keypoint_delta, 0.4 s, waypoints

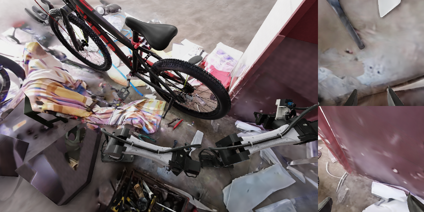R 535 607 312, 8 56 83, 100 -1 -9, 92. L 74 801 109, 2 99 11, 67 7 -74, 37. Camera 916, 0 86 51, 100 0 0

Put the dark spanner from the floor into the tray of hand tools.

R500500500496500500504500500 L514508581522496525489501495
